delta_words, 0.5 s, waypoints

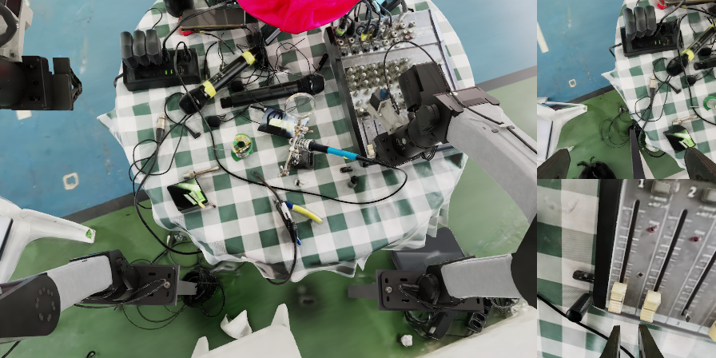R 243 733 274, -17 98 6, 91 14 40, 16. L -327 491 292, 1 89 46, 100 -1 0, 92. Camera 803, 0 96 29, 100 0 0

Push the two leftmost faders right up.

R left 1 down 3 near 1 tipnear 1 open 1 L right 0
